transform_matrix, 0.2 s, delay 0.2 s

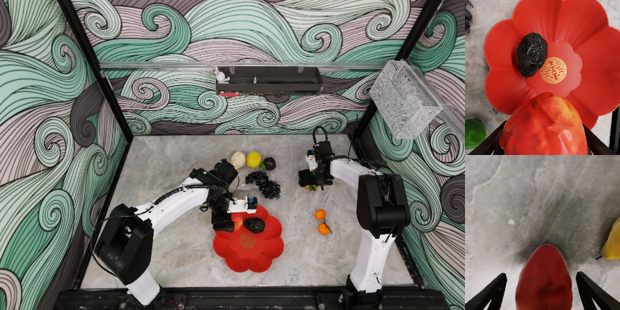R 451 -270 30, 34 3 -94, 8 -100 0, 83. L 241 65 114, -4 -34 -94, -100 -2 4, 74. Camera -119 59 883, 64 0 -76, 0 -100 0
right matrix: 0.936 0.084 0.341 0.451 0.079 -0.996 0.029 -0.270 0.342 0.000 -0.940 0.030; gripper: 0.083
left matrix: 0.030 -0.999 -0.036 0.241 -0.942 -0.017 -0.335 0.065 0.334 0.044 -0.942 0.114; gripper: 0.074

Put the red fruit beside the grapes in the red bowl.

right matrix: 0.939 0.086 0.332 0.450 0.080 -0.996 0.032 -0.270 0.334 -0.004 -0.943 0.023; gripper: 0.084
left matrix: -0.033 -0.999 0.000 0.243 -0.939 0.031 -0.343 0.054 0.343 -0.011 -0.939 0.075; gripper: 0.033
